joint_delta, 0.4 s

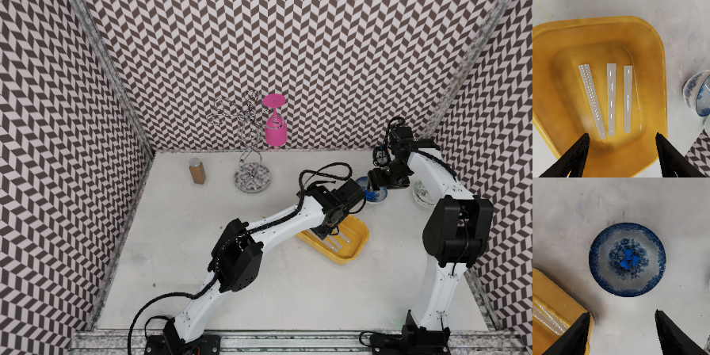R joints -1 118 106 -66 -4 -9, 447 -302 126, 21 6 -98, 14 -99 -3, 69. L joints -56 132 122 -59 -13 -95, 333 -115 103, 38 -17 -91, 59 -72 38, 70. Camera -111 68 878, 63 1 -78, 0 -100 -1

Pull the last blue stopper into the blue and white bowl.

R500500499500500500501 L497481505501499497501
